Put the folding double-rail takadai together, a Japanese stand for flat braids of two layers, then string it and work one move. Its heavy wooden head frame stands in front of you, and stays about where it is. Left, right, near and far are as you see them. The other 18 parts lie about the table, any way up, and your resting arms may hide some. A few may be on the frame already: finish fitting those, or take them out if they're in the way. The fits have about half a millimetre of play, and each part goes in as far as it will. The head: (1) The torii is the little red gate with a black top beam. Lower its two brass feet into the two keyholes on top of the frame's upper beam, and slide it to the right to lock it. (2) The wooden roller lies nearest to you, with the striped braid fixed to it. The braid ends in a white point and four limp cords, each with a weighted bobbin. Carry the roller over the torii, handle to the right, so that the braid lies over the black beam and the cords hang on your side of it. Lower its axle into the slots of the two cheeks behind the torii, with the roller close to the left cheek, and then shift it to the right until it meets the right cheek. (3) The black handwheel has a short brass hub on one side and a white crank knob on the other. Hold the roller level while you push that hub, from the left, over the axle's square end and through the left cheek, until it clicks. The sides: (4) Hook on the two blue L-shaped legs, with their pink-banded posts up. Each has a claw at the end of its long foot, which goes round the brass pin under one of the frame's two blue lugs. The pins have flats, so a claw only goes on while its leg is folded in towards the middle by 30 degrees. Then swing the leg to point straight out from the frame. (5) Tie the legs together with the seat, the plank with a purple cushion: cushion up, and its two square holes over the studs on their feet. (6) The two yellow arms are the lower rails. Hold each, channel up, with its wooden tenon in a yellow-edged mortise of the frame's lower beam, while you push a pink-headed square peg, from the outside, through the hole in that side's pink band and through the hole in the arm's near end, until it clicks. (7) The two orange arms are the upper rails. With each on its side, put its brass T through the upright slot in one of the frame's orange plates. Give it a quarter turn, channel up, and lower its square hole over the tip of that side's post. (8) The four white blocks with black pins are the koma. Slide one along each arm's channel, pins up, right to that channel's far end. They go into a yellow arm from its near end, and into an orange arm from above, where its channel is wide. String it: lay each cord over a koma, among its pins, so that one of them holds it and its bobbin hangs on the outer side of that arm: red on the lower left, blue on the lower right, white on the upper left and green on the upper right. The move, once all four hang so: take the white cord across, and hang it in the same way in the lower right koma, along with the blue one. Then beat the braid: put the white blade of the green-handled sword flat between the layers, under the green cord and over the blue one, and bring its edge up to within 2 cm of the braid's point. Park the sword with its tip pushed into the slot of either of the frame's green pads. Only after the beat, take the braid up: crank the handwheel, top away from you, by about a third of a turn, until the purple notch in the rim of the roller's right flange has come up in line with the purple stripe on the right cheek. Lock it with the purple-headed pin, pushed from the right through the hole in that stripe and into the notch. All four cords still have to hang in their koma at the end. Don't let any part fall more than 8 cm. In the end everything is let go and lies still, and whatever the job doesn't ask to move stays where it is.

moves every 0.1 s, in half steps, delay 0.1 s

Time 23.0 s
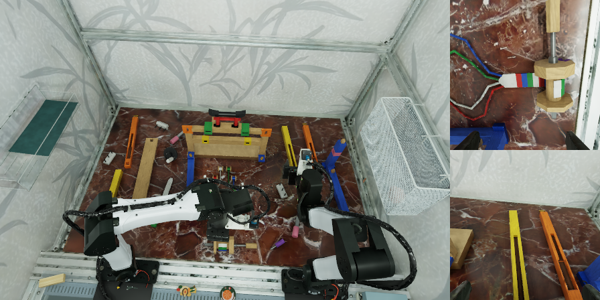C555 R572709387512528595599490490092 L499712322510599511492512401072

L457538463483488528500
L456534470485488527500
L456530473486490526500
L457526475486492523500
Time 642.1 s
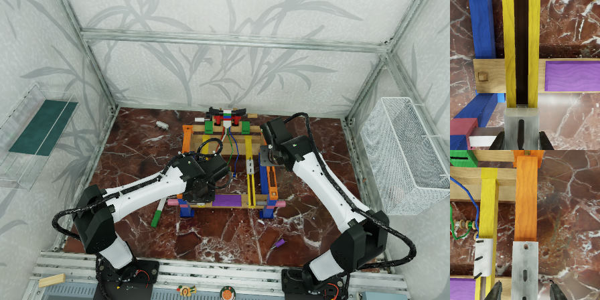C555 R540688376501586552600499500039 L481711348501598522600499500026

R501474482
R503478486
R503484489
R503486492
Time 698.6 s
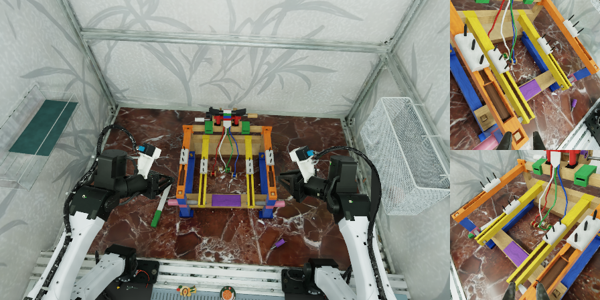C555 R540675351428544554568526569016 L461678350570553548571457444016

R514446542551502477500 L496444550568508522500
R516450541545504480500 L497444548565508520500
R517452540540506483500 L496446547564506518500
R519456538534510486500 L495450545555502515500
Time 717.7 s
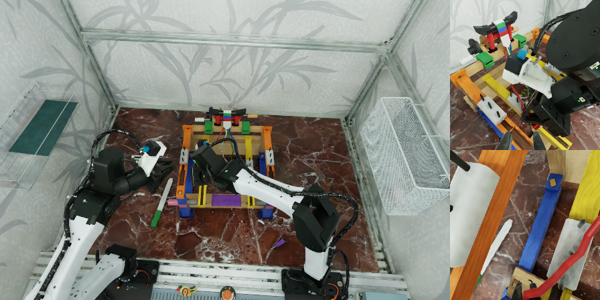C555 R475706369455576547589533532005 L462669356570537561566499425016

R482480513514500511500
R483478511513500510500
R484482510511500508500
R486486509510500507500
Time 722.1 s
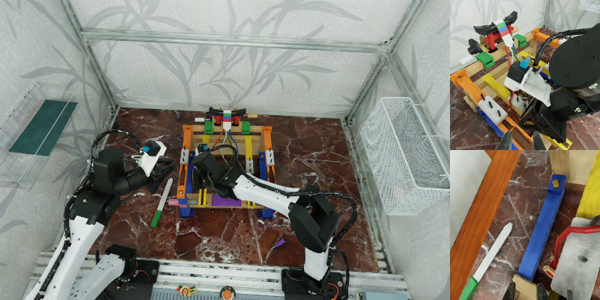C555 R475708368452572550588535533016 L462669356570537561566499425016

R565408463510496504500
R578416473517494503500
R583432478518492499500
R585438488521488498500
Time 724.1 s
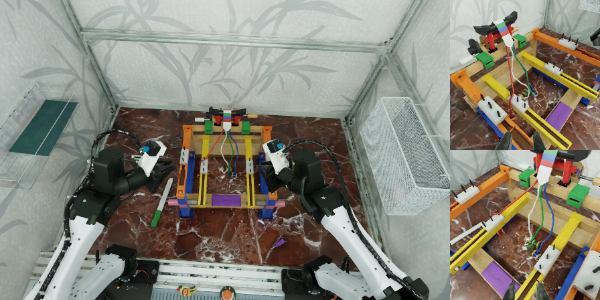C555 R531676361442546567579509561016 L462669356570537561566499425016

R535466467518474501500
R522472469514474500500
R514474469513476501500
R508474472510480501500
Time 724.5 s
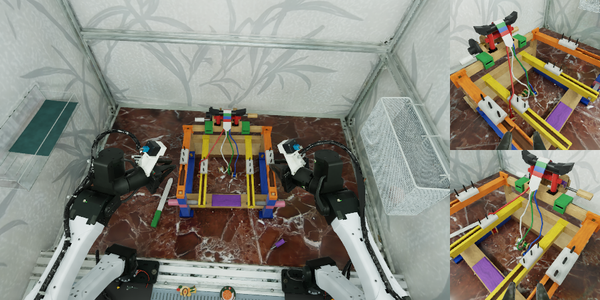C555 R538673360439543567575504566016 L462669356570537561566499425016

R507470473511482503500
R507468476510484504500
R506466477510486504500
R504464479510488504500
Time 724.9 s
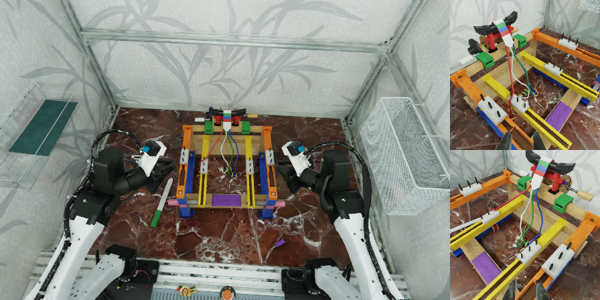C555 R540673359437542565573502569016 L462669356570537561566499425016

R504462479510488504500
R503460480511490506500
R500460480511490506500
R497462480510490504500
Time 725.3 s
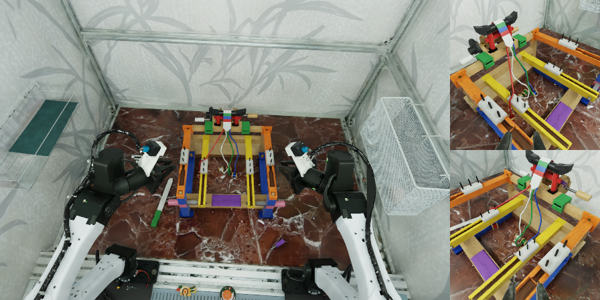C555 R542673359436541565571501570016 L462669356570537561566499425016

R497464480509490506500
R496466482507492504500
R494466483507492504500
R494466483507492504500
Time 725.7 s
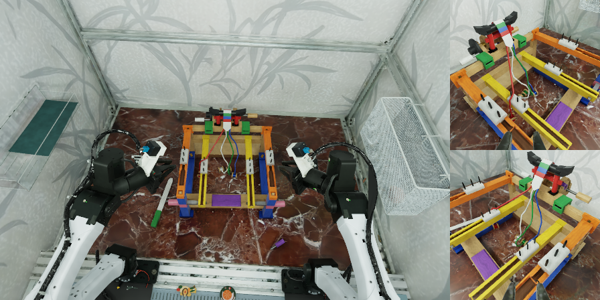C555 R542673358435541564571500571016 L462669356570537561566499425016

R494466483507494504500
R494466486506494506500
R494466486506494506500
R494466486506494506500
R494468486506494506500
R496468484506494506500
R496468484506494506500
R496468484506494506500
R494468486506494506500
R494468486506494506500
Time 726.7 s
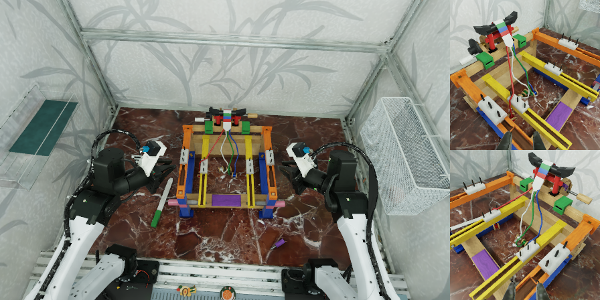C555 R542672358434540564570500572016 L462669356570537561566499425016

R494472486507496504500
R496478487504496504500
R497478489504496504500
R496482490
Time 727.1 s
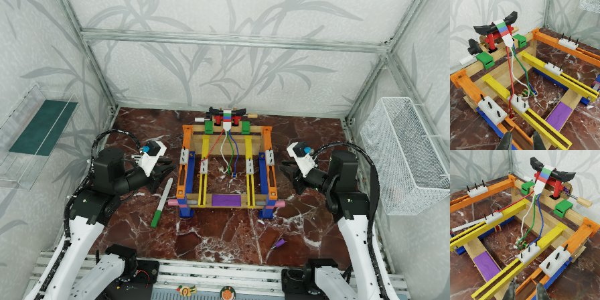C555 R542670358434539564569500572016 L462669356570537561566499425016

R497482492
R497482492
R497482492
R497482492
R497482492
R497484492
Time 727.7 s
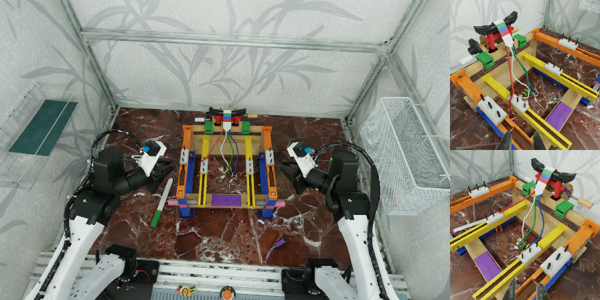C555 R542670357433538564569500572016 L462669356570537561566499425016

R499488493
R499494496
hold
hold
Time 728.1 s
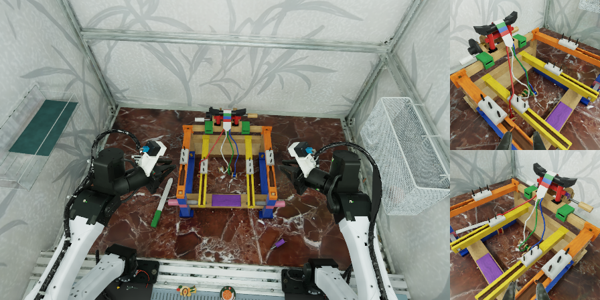C555 R542668357432537564568500573016 L462669356570537561566499425016

hold
L528508500494492503500
L558516501487482504500
L565518503487478504500
L551524531489464506500
L537530556492454509500
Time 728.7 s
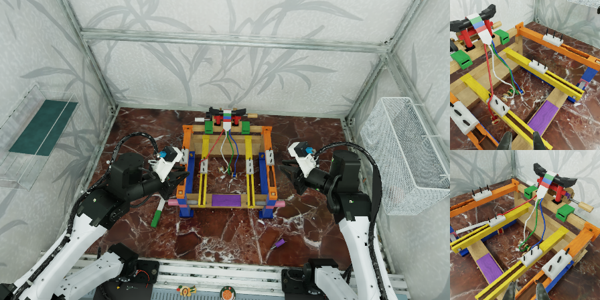C555 R542668357432537563568500573016 L474673353568544558566497425016

L543528559494456509500
L544528558497458506500
L543530559500460503500
L540522556503462500500
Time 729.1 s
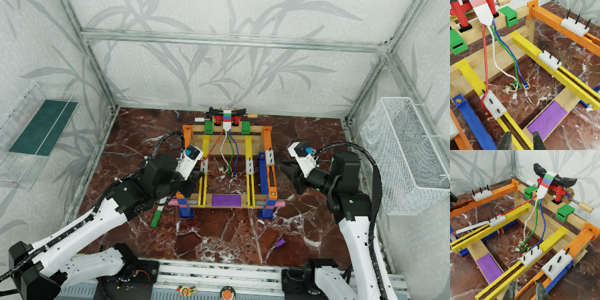C555 R542668357432537563568500573016 L484683359555554563576498435016

L545524554500464497500
L551530548499466496500
L552532541497466494500
L554538534494466489500
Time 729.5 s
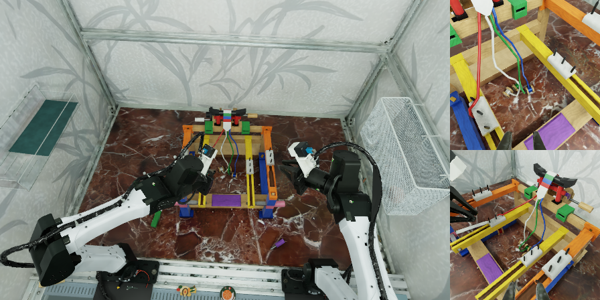C555 R542668356432537564568500573016 L493691365545558568584498445016

L552540529491464486500
L550542527490464484500
L547548527487462482500
L544554527486462480500
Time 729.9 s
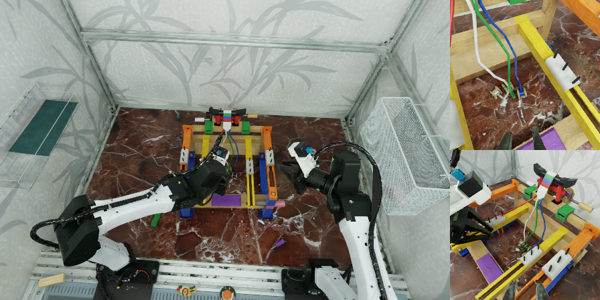C555 R542668356432537564568500573016 L502701367538561569590492457016

L535550524486466483500
L523558531486468483500
L514562537486470483500
L504550533490476487500
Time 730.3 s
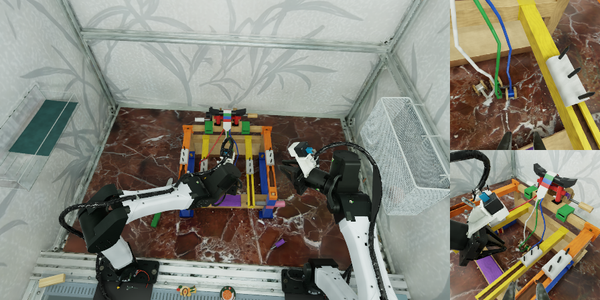C555 R542668356432537564568500573016 L508711370534565568594482471016

L493548538491480492500
L486542542494484492500
L489532534497488494500
L492538531496492499500
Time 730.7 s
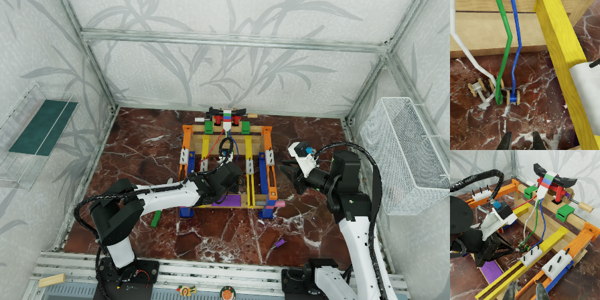C555 R542668356432537564568500573016 L507717377531565569595477479016

L496542524494494500500
L496546527496496501500
L494536523
L500526520
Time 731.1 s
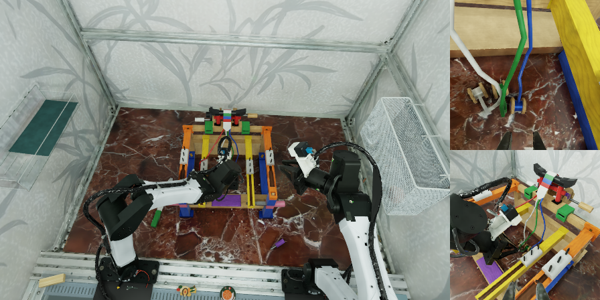C555 R542668356432537564568500573016 L507722380530566568595476482016

L503520517
L503520517
L501522518
L499518516
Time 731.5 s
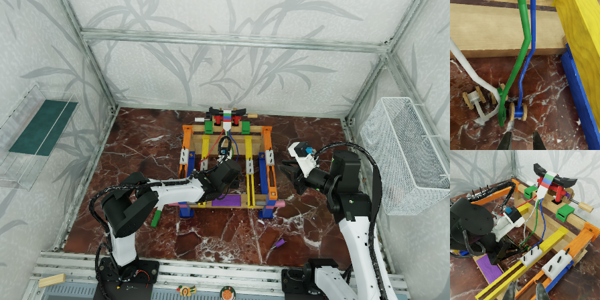C555 R542668356432537564568500573016 L508724382531566569595475482016

L500518514
L500518514
L500518514
L497516511
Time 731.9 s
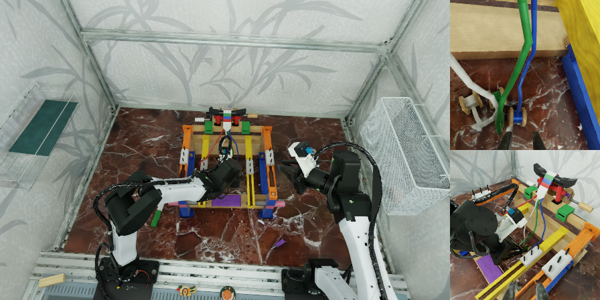C555 R542668356432537564568500573016 L509725383531566569595474482016

L494514509
L496512507
L494512506
L494512506
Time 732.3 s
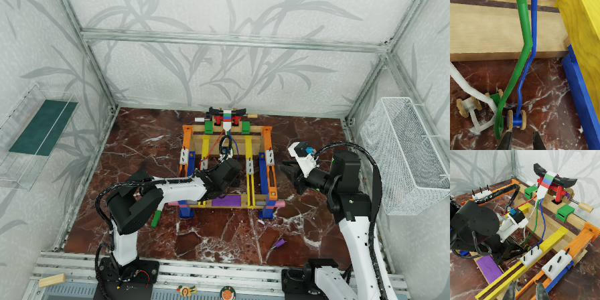C555 R542668356432537564568500573016 L509725384531565569595474482016

L494512506
L494512506497500506500
L493512504497498506500
L493514504497498506500
L492516503499498507500
L490518501499498507500
L490516501499498507500
L489518503499498507500
L490516501499498507500
L490516501499498507500
L489518503499498507500
L489516503499498507500
L489516503499498507500
L490516501499498507500
L489518503499498507500
L489516503499498507500
L490516501499498507500
L490518501499498507500
L489518503499498507500
L489516503499498507500
L490516501499498507500
L490518501499498507500
L490518501499498507500
L489518503499498507500
L489518503499498507500
L490516501499498507500
L490518501497498508500
L489518503497498508500
L489518503499498507500
L490516501499498507500
L490516501499498507500
L494526511499498507500
L499534521499498507500
L502542530499498507500
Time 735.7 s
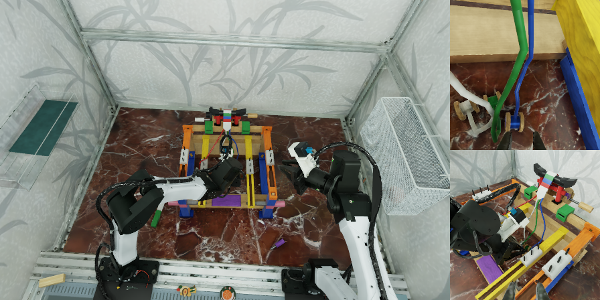C555 R542668356432537563568500573016 L510726385531565569595473482016

L503540531
L502528524
L503522520
L501518518
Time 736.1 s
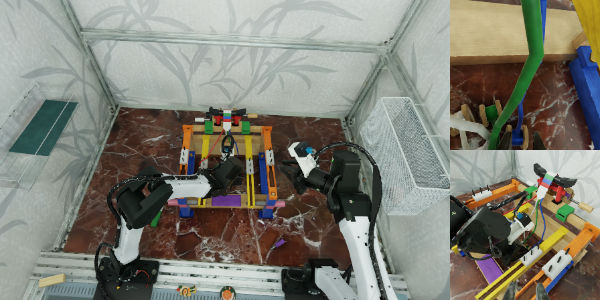C555 R542668356432537563568500573016 L511730388530566569595474483016

L500522520
L497522514
L497522514
L497522514
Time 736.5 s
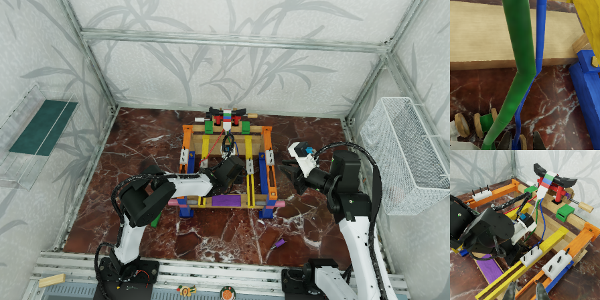C555 R542668356432537563568500573016 L512732390531566569595474483016

L499524518
L497524517
L494520511
L494516506
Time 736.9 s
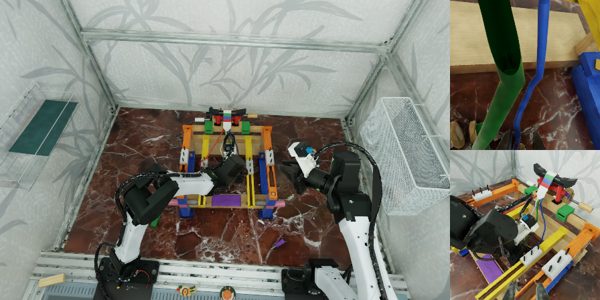C555 R542668356432537563568500573016 L513733392531566569595474483016

L493514504499500504495
L493514504499500504495
L493514504500500506495
L493514504500500506495
